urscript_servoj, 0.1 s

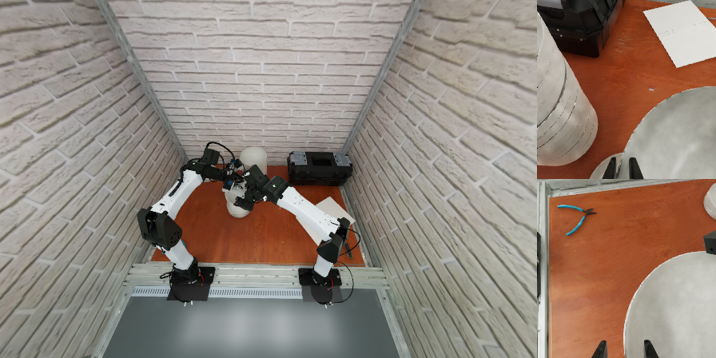R joints 53 99 108 -57 -18 -22, 237 85 299, 14 69 -71, 99 -17 3, 23. L joints -14 100 98 -53 44 46, 384 87 270, 23 -77 -59, -96 -27 -2, 8. Camera -112 -50 877, 64 0 -77, 1 -100 1
servoj([0.9269, 1.7322, 1.8916, -0.9929, -0.3107, -0.3791]) # right
rq_move(193) # right
servoj([-0.2467, 1.7433, 1.7151, -0.9235, 0.7596, 0.8001]) # left
rq_move(234) # left

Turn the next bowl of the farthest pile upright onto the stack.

servoj([0.9064, 1.7543, 2.0489, -1.1818, -0.3410, -0.3933]) # right
rq_move(189) # right
servoj([-0.2455, 1.7363, 1.7168, -0.9147, 0.7807, 0.7704]) # left
rq_move(255) # left
